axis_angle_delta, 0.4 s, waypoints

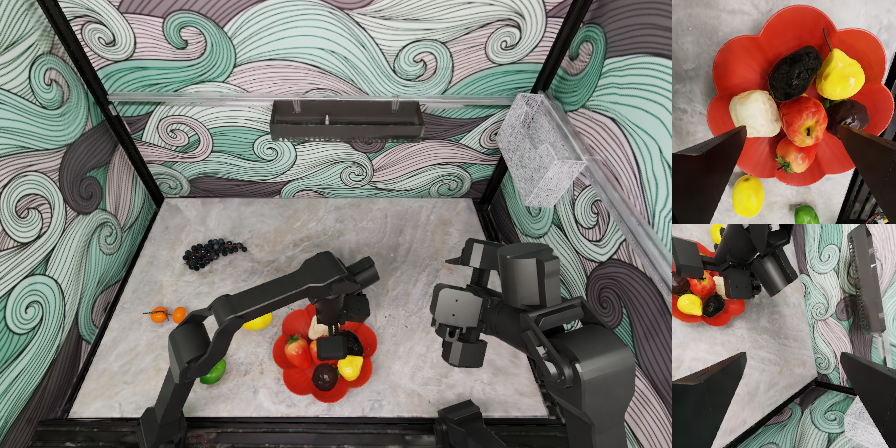R 164 -242 381, 70 29 -65, 71 -19 68, 86. L 211 -44 116, 0 0 -100, -100 -6 0, 86. Camera -128 -56 894, 65 0 -76, -1 -100 0

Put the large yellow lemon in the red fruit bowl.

right position: 0.0 0.0 0.0; gripper: 8.5
left position: 6.8 15.9 -2.2; rotation: 0.12 -0.16 -0.98 3.5; gripper: 8.6
